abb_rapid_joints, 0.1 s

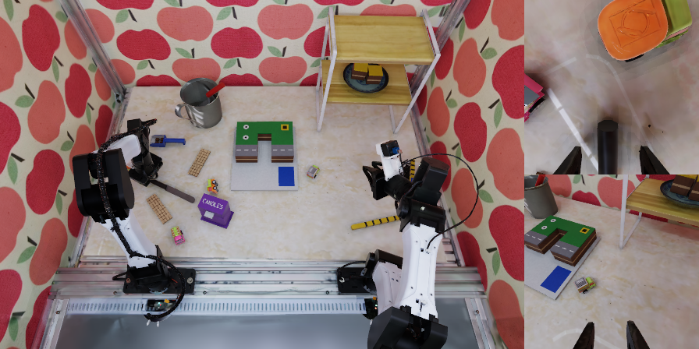R joints -20 41 36 -31 -39 -25, 260 -287 215, 80 37 -47, 41 -91 -1, 27. L joints 11 107 65 -41 -8 -54, 339 394 22, 9 16 -98, 90 -43 1, 50. Camera -177 -2 968, 48 1 -87, 0 -100 -1
T_ROB_R: MoveAbsJ [-20.4,41.5,35.6,-30.6,-39.1,-24.5], vmax, fine, tool0;
T_ROB_R: g_MoveTo 27.1;
T_ROB_L: MoveAbsJ [11.0,107.0,65.3,-41.3,-8.0,-53.7], vmax, fine, tool0;
T_ROB_L: g_MoveTo 49.6;

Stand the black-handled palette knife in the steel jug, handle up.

T_ROB_R: g_MoveTo 28.0;
T_ROB_L: MoveAbsJ [11.0,107.9,64.8,-40.9,-7.9,-52.8], vmax, fine, tool0;
